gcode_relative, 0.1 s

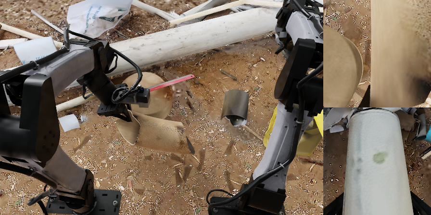R 508 -435 113, 24 -60 -76, -92 -39 1, 81. L 230 122 93, -14 -45 -88, -99 14 9, 12. Camera -125 2 699, 54 3 -84, 6 -100 0

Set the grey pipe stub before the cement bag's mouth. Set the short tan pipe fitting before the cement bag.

T1 G91 G1 X-2.6 Y5.4 Z-1.6 A0.0 B-0.2 C2.3 S59.9
T2 G91 G1 X-1.6 Y-13.1 Z-0.8 A0.0 B-0.4 C-0.4 S0.3
